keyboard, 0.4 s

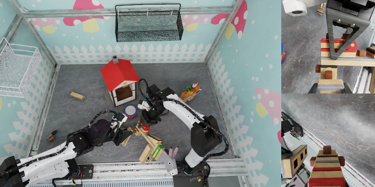R 23 840 300, -55 74 -39, 72 65 22, 31. L -47 823 268, 79 50 35, 56 -36 -75, 31. Camera 986, 1 86 51, 100 -2 0

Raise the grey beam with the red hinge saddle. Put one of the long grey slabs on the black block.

R> x31 L> d11 f2 w4 i4 e2 l2 x31
